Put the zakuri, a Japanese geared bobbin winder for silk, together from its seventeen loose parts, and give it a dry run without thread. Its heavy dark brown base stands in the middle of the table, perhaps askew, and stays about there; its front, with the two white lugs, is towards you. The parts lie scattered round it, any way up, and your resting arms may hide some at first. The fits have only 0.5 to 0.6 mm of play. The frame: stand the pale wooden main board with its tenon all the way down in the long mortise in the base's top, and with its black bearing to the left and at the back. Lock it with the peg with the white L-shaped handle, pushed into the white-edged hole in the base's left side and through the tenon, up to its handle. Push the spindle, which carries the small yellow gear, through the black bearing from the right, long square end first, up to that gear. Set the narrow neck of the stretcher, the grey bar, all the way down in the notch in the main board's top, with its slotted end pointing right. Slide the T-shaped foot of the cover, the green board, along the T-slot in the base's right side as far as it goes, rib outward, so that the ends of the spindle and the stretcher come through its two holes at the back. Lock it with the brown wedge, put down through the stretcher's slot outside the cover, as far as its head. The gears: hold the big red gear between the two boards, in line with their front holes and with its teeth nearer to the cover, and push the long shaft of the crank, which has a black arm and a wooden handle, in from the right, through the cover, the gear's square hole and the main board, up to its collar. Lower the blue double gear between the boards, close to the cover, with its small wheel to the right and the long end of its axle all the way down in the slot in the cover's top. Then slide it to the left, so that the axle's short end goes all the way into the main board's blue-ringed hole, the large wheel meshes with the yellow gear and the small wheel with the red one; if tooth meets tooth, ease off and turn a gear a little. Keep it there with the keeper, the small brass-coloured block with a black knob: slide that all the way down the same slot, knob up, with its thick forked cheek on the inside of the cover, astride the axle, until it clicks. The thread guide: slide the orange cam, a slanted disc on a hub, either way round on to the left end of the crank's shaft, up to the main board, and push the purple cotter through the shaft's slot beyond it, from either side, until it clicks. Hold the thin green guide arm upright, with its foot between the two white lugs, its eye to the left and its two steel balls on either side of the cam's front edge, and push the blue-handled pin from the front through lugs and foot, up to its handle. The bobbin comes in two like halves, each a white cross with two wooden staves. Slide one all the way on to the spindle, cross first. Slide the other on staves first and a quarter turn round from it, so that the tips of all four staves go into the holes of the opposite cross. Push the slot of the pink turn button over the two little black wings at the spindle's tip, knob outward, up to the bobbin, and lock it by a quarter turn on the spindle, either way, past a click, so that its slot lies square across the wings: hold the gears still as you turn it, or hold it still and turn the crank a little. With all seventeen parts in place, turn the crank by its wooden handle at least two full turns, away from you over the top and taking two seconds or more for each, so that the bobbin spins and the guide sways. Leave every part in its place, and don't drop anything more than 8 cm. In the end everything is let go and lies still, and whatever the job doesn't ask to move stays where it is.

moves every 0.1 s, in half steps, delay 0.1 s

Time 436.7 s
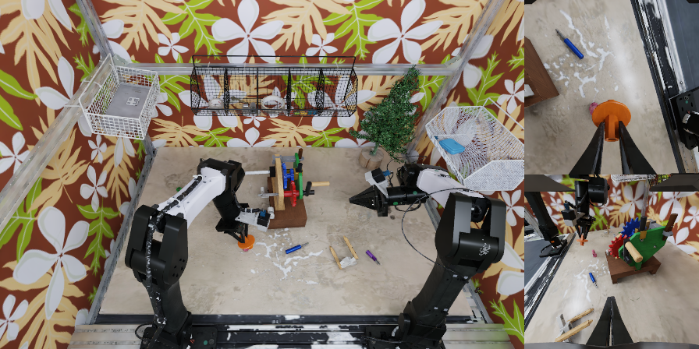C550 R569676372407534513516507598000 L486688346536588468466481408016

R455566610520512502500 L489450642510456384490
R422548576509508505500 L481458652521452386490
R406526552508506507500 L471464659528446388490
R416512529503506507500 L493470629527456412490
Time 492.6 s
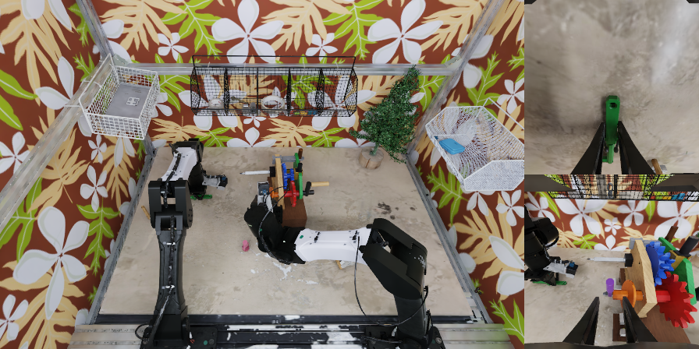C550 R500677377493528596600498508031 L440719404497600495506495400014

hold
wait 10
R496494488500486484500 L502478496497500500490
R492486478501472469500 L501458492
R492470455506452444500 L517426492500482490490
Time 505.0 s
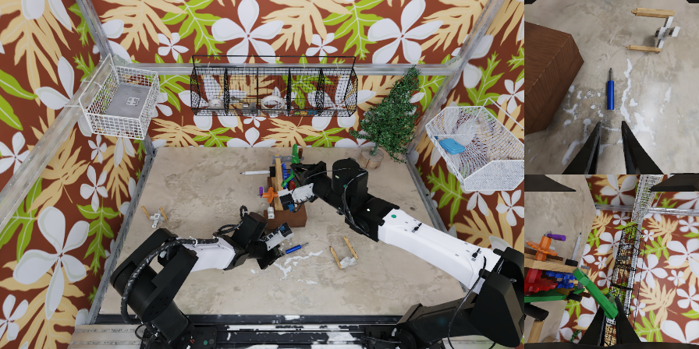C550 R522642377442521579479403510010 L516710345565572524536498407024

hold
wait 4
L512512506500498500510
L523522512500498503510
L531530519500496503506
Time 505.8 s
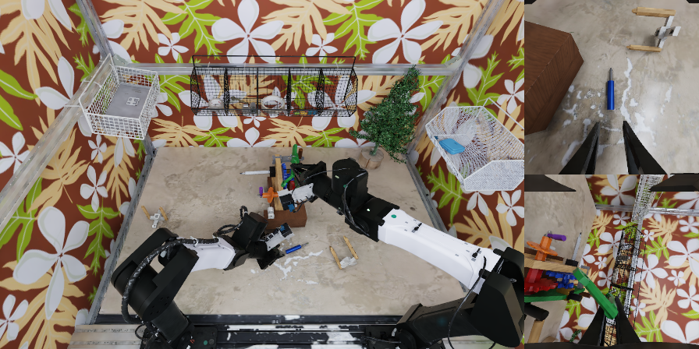C550 R522642377442521579479403510010 L516711345565572523536497407030

L537524524
L542512530506496495500
L541508531508496494500
L531500526506496495500
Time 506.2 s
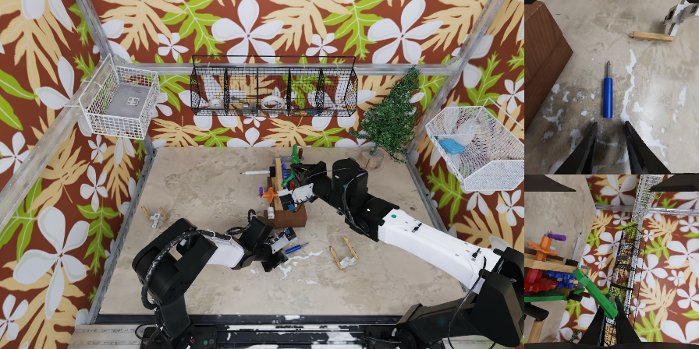C550 R522642377442521579479403510010 L520718346563575522536496407033

L519498518
L510500510
L508500507
L508500507
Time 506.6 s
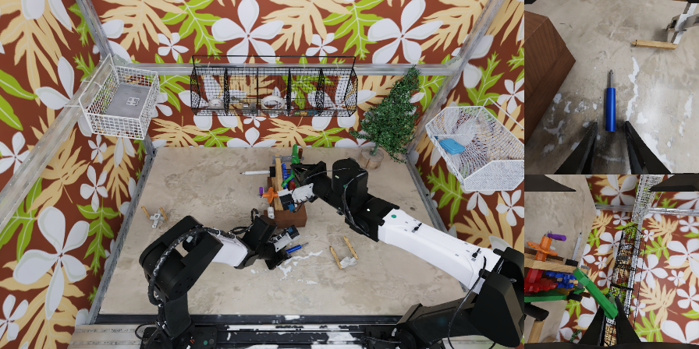C550 R522642377442521579479403510010 L522718348564573523537497407033

L508500507
L505500506
L502500506
hold
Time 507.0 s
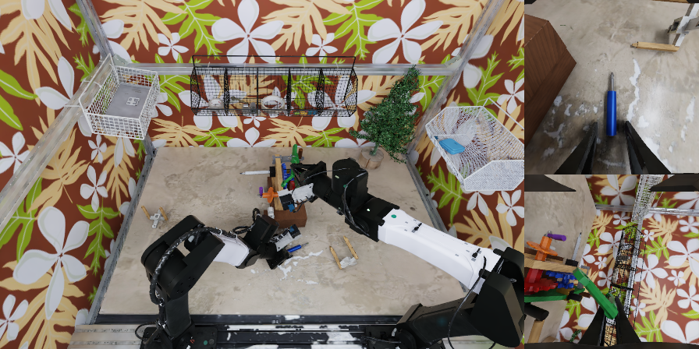C550 R522642377442521579479403510010 L523718348564573524538498407033

hold
hold
L499500498500500500468
L499500498500500500468
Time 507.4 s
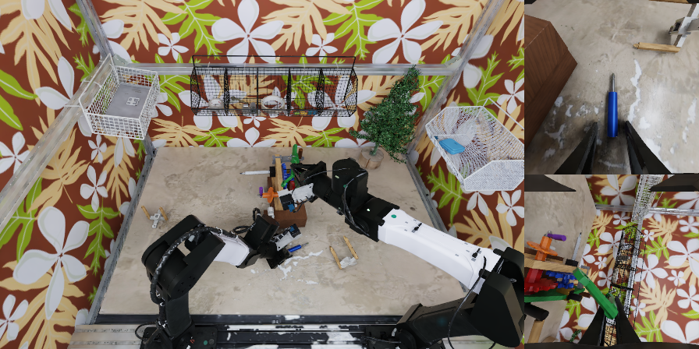C550 R522642377442521579479403510010 L523718349564573525538498408024

L499500498500500500487
L499500498500500500489
L499500498500500500489
L499500498500500500489
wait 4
R501488494493500503491 L496484495498502501490
R501474489487500506491 L494470492495502504490
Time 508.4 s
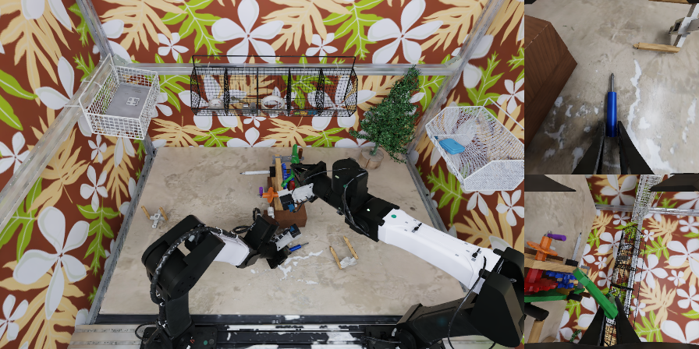C550 R522642377442521579479403510010 L523718349564573525538498408013

R511450450466500525491 L492448493490480498490
R521426414448500547491 L494428499488458492490
R535446372426502562491 L495426497482428478490
R538476346410502570491 L487438490478406469490
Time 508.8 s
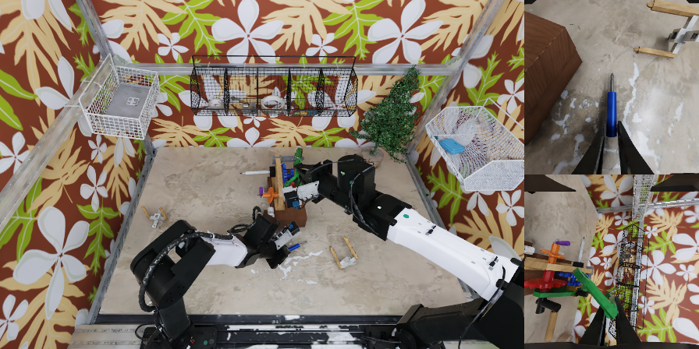C550 R525637371441527576490404525010 L523712347561574528547493412013

R531538341393504565490 L473458486472392459490
R528594349380504558490 L464466490473384447490
R514644371369508539491 L461456503479382435490
R502662388366510525491 L462444513484384423490
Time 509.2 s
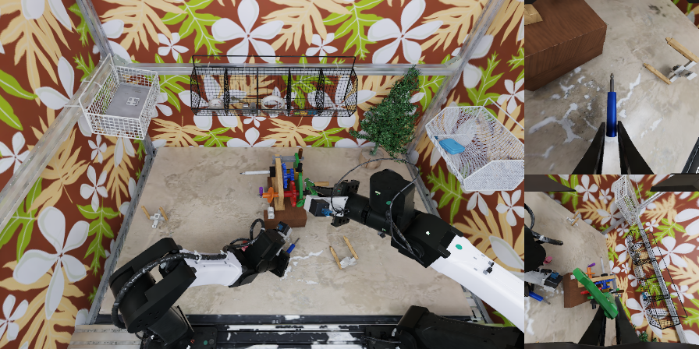C550 R531636348432535564520425563010 L519709341554571544579475444013

R476664429379510505491 L461438521489392416490
R458666464392510487491 L460438524491400412490
R439646523418512478491 L468446534495422427490
R429614562442516480491 L474452541500444439490
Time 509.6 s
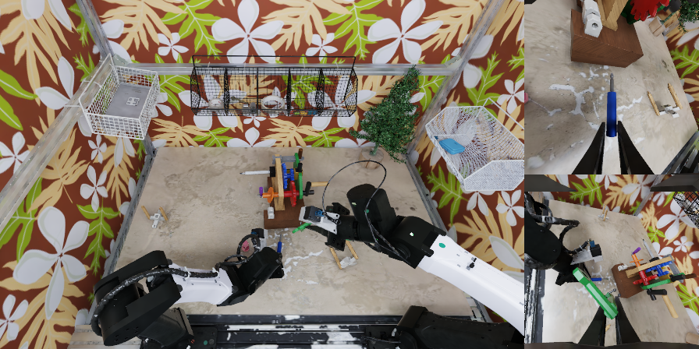C550 R528661340436565540526470592010 L513705340548560564583446489013

R432540601476532496491 L486458553503464459490
R436484628500544510491 L488466556506478472490
R450432635520558525491 L493474552506486485490
R458402639530568537491 L500478541507494489490
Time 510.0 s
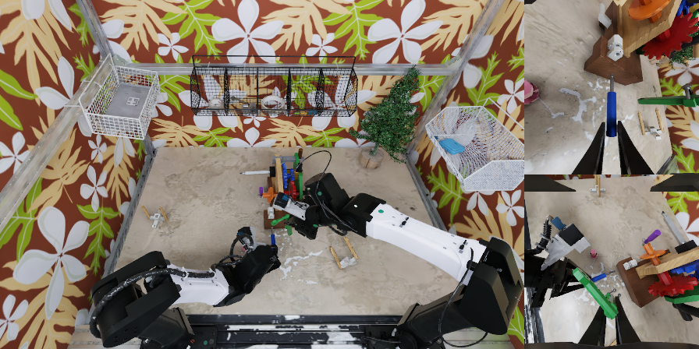C550 R518673354446576536537483591010 L510702346544552573573432505013

R468430603529558536491 L511478527505498491490
R471464575524544532490 L515474519505500491490
R472504538513526520491 L517474515507502492490
R475534517504516512491 L513476513507502492490
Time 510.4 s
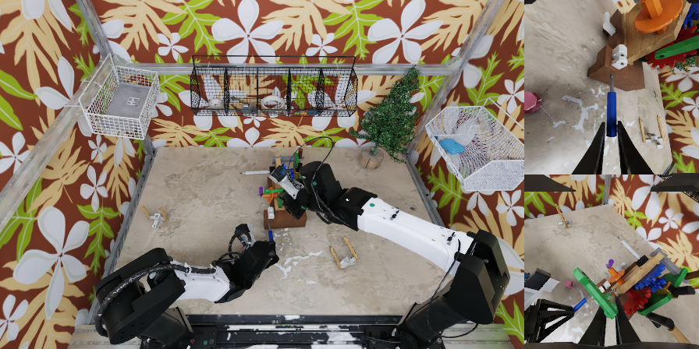C550 R513664369448562559561479576010 L509702349543552574572431506013

R479536506501508507491 L512478511505502493490
R481528502501506504491 L512480511505502493490
R486514501 L509482511506500495490
R486508501 L506486508505500496490
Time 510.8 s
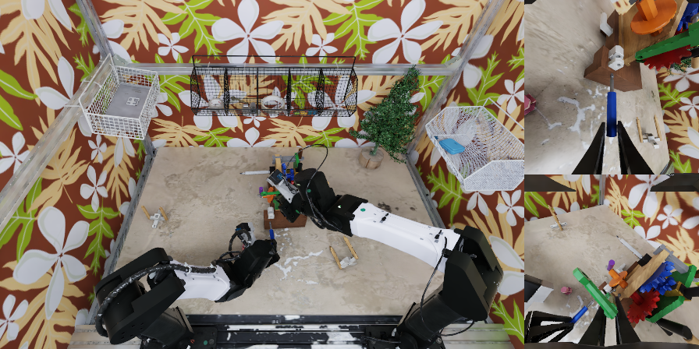C550 R511669370449560561565480573010 L510701350544551574571430506013

R491510502 L504492505
R493512501
R494512499
R494514499
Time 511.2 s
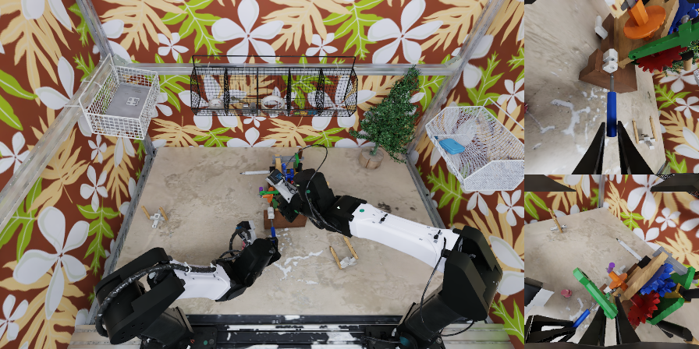C550 R510668370449559563566480573010 L511699351545549575569428504013

R494512499
R496508498
hold
hold
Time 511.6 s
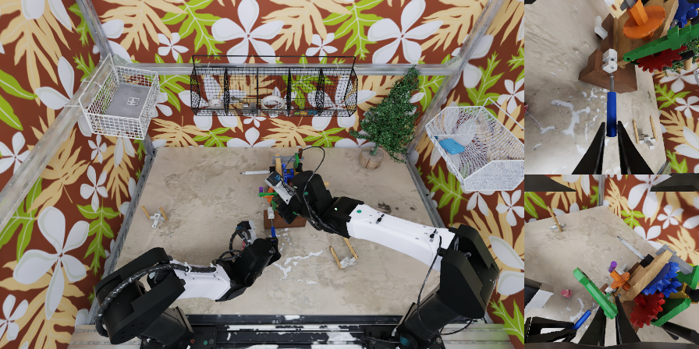C550 R510670370449559562566480573010 L511699351545549575570428504013

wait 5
R498502501498498501491
R495504504
R494506502
R494510502
R496508501
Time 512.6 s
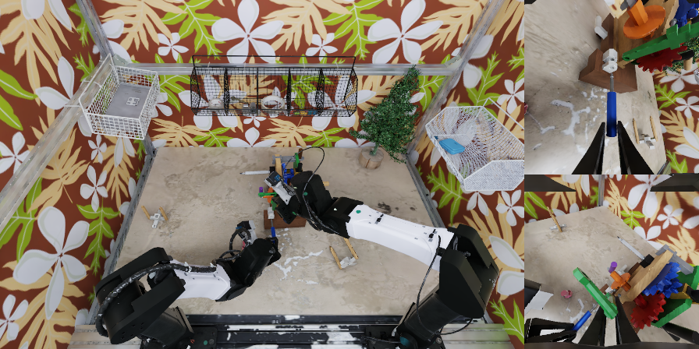C550 R509670370449559562566481572010 L511699351545549575570428504013

R497506500
R497506500
R497504500
R497504500
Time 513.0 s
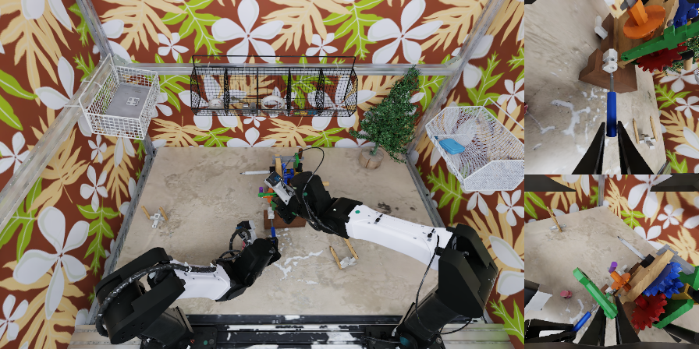C550 R509671370449559563566481572010 L511699351545549575570428504013

R497504500
R497504500
R497504500
hold
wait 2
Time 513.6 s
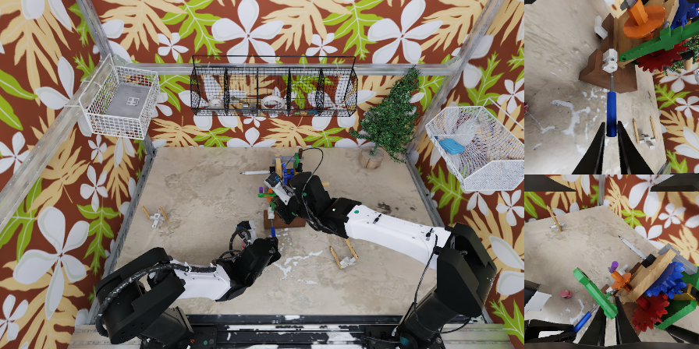C550 R509671370449559562566481573010 L511699351545549575570428504013

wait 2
R500502500
R500506500
R500510497
R500514497
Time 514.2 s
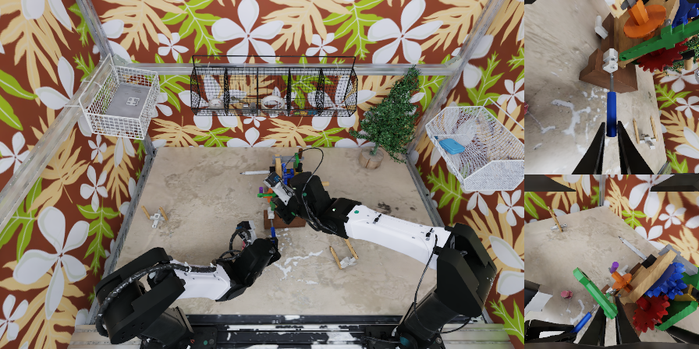C550 R509671370448559562566481573010 L511699350545549575570429504013

R499514493
R498510491
R498510488
R502510486499498498491
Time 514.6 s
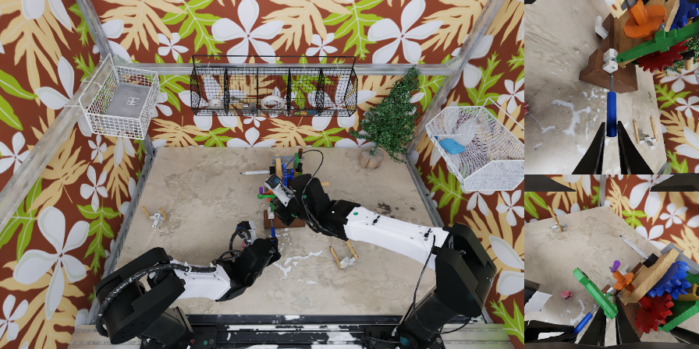C550 R508673370448558562566481573010 L511699350545549575570429504013

R504512492495498497491
R503514497492500496491
R503514500489500496491
R502514506486500496491
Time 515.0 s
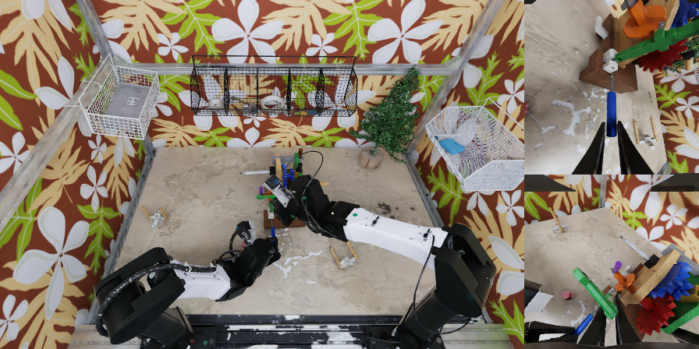C550 R508673369447558562566482573010 L511699351545549575570429504013

R501518507483500495491
R502520506483498495491
R505522506483500495491
R505526506484500493491
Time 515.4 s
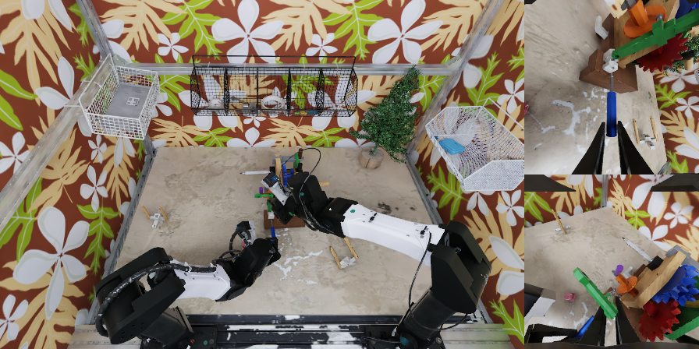C550 R506672370446559560565485574010 L511699351545549575570429504013

R506526508481500492491
R508528509477500490491
R510528510475500492491
R515522509477502490491
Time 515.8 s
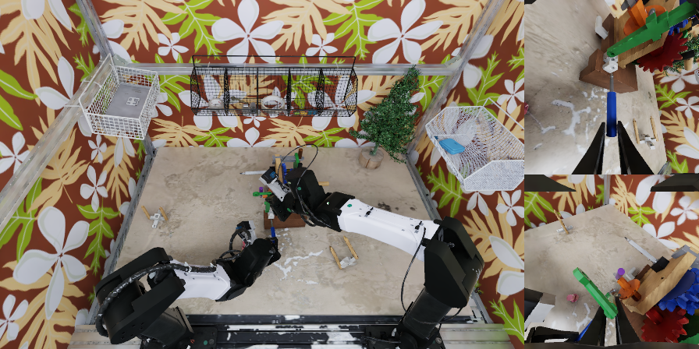C550 R505673372444562555564490576010 L511699351545549575570429504013

R518520506477502490491
R518518506477502488491
R518518503481502489491
R520520499486502488491
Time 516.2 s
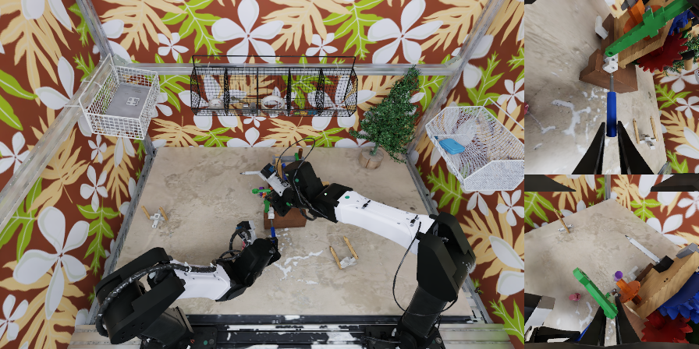C550 R504673374444567550564496577010 L511699351545549575570429504013

R520520497490502490491
R520518497491502489491
R522518498491504489491
R520518497491504489491
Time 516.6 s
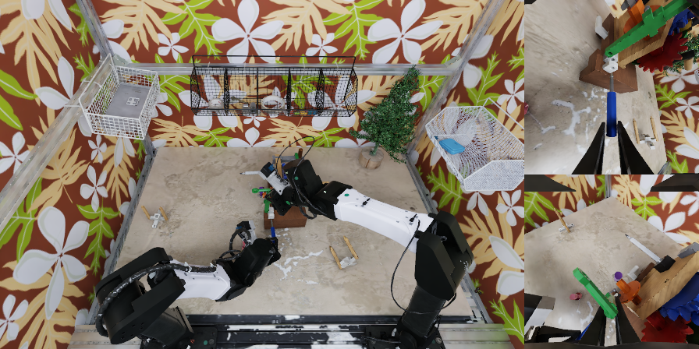C550 R504673374444568548564498577010 L511699351545549575570429504013

R519518498492504491491
R517520499494504489491
R517520499495502491491
R516518500497502493491
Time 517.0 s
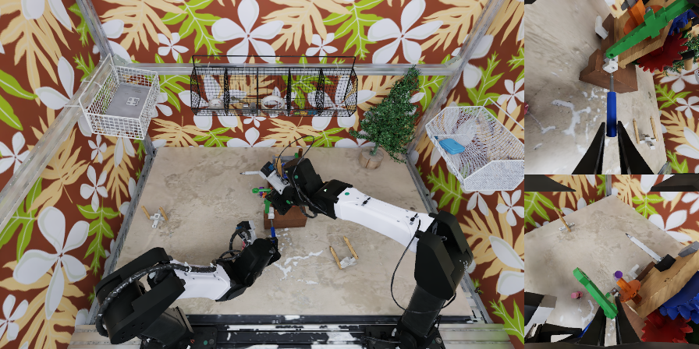C550 R504673374445569547564498577010 L511699351545549575570429504013

R514516499497502493490
R514516499497504493490
R514516499497502493491
R514516499497502493491
R514516499497502493491
R509504498498502494491
R506494498497500497490
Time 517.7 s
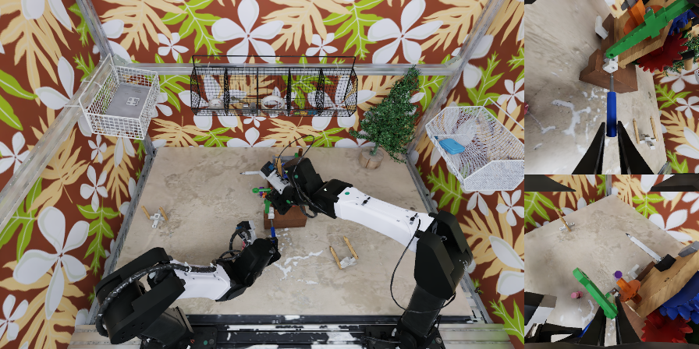C550 R504673374445569547564499577010 L511699351545549575570429504013

R501482502500500500491
R492466506505498506490
R494458499516500507490
R501452494528500506491
